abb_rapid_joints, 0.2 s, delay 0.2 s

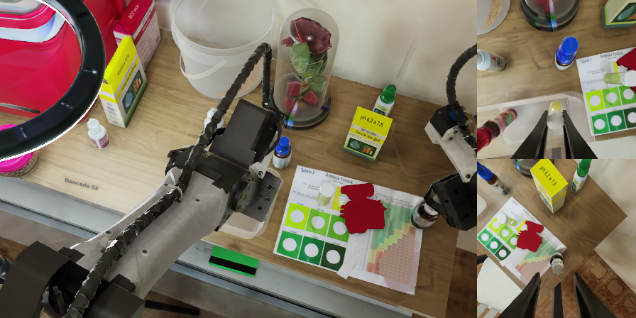R joints 17 73 50 -42 0 0, 281 -225 111, 40 12 -91, 29 -96 0, 48. L joints -38 112 75 -28 0 0, 361 33 52, 34 -26 -90, -61 -79 0, 22. Camera 40 107 777, 45 -8 -89, -17 -99 0
T_ROB_R: MoveAbsJ [16.9,73.0,49.6,-41.6,-0.1,0.1], vmax, fine, tool0;
T_ROB_R: g_MoveTo 47.7;
T_ROB_L: MoveAbsJ [-37.7,111.8,75.4,-28.0,0.0,0.0], vmax, fine, tool0;
T_ROB_L: g_MoveTo 22.1;

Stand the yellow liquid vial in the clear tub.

T_ROB_L: MoveAbsJ [-37.7,112.3,75.1,-27.8,0.0,0.0], vmax, fine, tool0;
T_ROB_L: g_MoveTo 13.4;
